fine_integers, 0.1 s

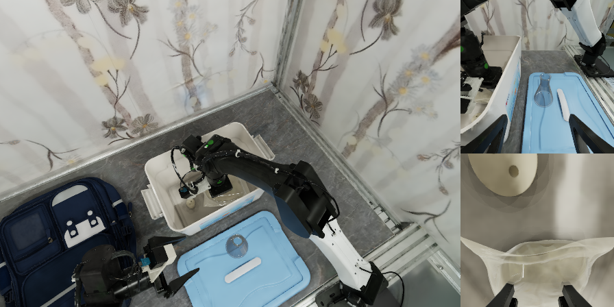R 437 -124 22, 2 -3 -100, 100 -7 2, 43. L 269 39 158, -2 -96 -27, -100 1 2, 78. Camera 145 -9 787, 44 -24 -87, -48 -88 0
43720,-12428,2181,22784,21131,-78,4328,26905,3888,15781,14013,-14000,10435,7770

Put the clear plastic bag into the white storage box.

44094,-12325,2473,22714,21120,204,3884,26896,3891,15788,14010,-14018,10434,7784
